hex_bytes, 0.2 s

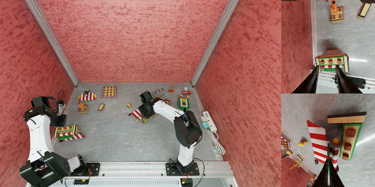R 25 819 475, -28 92 26, 60 38 -70, 4. L -474 701 341, -17 94 29, 99 17 3, 41. Camera 893, 1 77 63, 100 -1 0

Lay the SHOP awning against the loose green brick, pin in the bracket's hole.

7FE8037FD80B8027F8FFF800800800800800800924
